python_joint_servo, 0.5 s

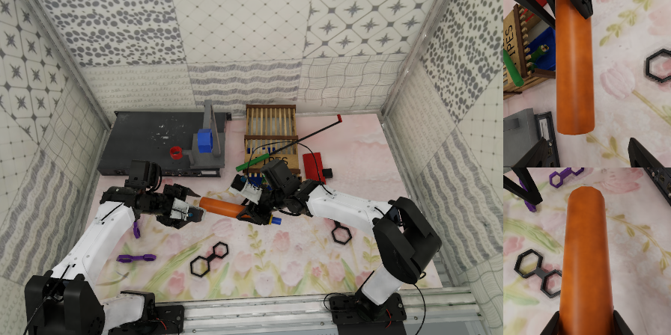R joints 41 92 59 -16 -29 -16, 258 28 125, 9 74 -66, 93 -30 -20, 41. L joints -9 71 53 -45 34 101, 266 168 152, 26 -61 -75, -81 29 -51, 67. Camera -138 5 928, 57 -1 -82, -5 -100 -2
right.servo_j([0.714, 1.609, 1.027, -0.274, -0.509, -0.271])
right.gripper.move(0.041)
left.servo_j([-0.162, 1.242, 0.930, -0.794, 0.585, 1.759])
left.gripper.move(0.067)

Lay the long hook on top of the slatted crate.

right.servo_j([0.719, 1.620, 1.030, -0.262, -0.473, -0.266])
right.gripper.move(0.000)
left.servo_j([-0.165, 1.237, 0.951, -0.761, 0.596, 1.758])
